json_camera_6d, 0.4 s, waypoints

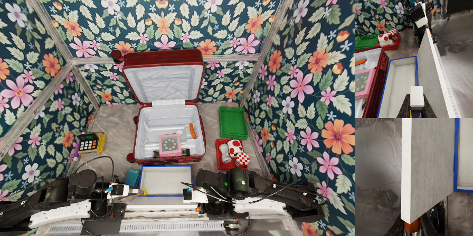R 96 368 622, -40 76 51, 0 -56 83, 21. L -168 285 595, 90 21 39, -1 89 -45, 14. Camera 897, -2 -64 -77
{"right": {"position": [0.096, 0.368, 0.622], "rotation": [-0.916, -0.332, -0.224, -0.002, -0.557, 0.831], "gripper": 0.021}, "left": {"position": [-0.168, 0.285, 0.595], "rotation": [0.441, -0.400, -0.804, -0.013, 0.892, -0.451], "gripper": 0.014}}

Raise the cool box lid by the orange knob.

{"right": {"position": [0.101, 0.370, 0.625], "rotation": [-0.927, -0.308, -0.214, -0.003, -0.564, 0.825], "gripper": 0.011}, "left": {"position": [-0.167, 0.285, 0.596], "rotation": [0.443, -0.402, -0.801, -0.009, 0.892, -0.453], "gripper": 0.000}}
